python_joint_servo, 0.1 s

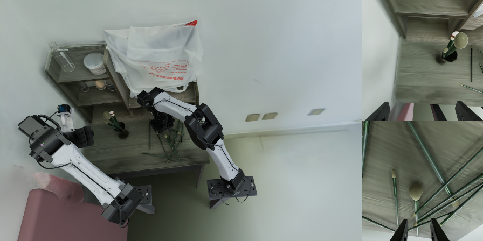R joints 44 126 105 -78 -2 19, 272 45 62, -14 -8 -99, 42 -91 2, 29. L joints 49 60 78 -81 23 38, 186 341 274, 56 5 -83, 9 -100 0, 78. Camera -152 -14 965, 47 -2 -88, -8 -100 -2
right.servo_j([0.776, 2.191, 1.827, -1.361, -0.035, 0.333])
right.gripper.move(0.029)
left.servo_j([0.849, 1.055, 1.358, -1.421, 0.405, 0.667])
left.gripper.move(0.078)

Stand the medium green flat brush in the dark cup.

right.servo_j([0.785, 2.185, 1.747, -1.202, -0.015, 0.353])
